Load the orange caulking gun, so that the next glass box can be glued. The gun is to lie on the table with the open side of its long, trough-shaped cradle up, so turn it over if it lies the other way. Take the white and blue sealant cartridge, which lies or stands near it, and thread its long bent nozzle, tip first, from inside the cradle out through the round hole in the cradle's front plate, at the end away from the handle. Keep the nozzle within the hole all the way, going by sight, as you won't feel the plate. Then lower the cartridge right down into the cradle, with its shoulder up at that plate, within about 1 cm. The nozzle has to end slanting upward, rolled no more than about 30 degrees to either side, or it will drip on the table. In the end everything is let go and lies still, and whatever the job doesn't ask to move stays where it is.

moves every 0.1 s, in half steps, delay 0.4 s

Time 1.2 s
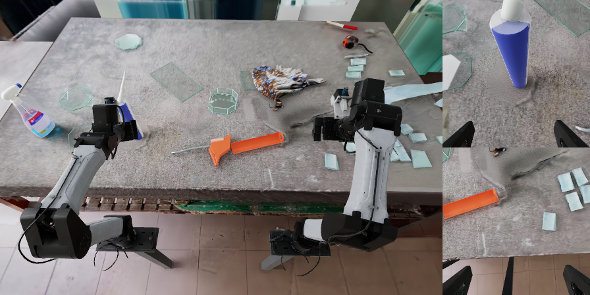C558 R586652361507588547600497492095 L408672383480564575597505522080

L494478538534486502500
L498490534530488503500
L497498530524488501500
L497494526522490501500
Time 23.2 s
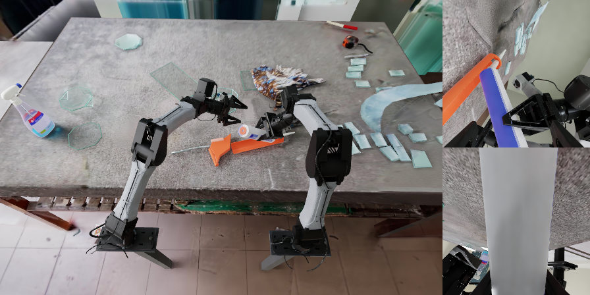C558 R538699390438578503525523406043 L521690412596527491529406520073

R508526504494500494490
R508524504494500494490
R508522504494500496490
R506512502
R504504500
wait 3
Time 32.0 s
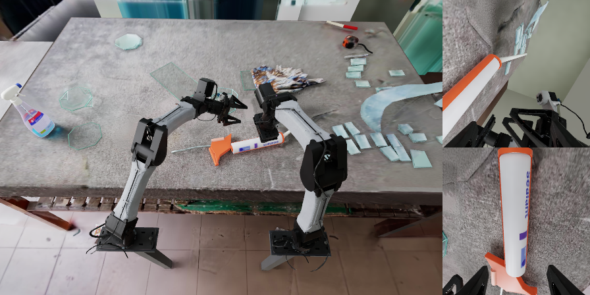C558 R544695389498598520523520405061 L521690412596527491529406520073

R498504500
hold
hold
hold
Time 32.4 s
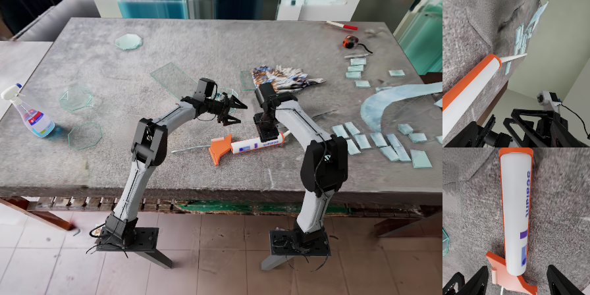C558 R544695389498598521523520405061 L521690412596527491529406520073

hold
hold
hold
hold
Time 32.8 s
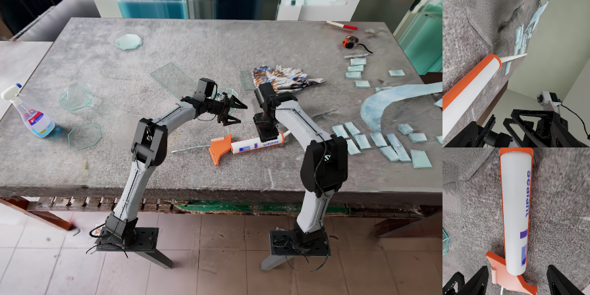C558 R544695389498598520524520405061 L521690412596527491529406520073

hold
hold
hold
hold
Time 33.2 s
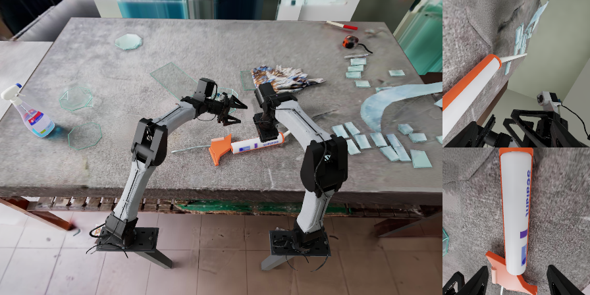C558 R544695389498598520524520405061 L521690412596527491529406520073

hold
hold
hold
hold
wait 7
done
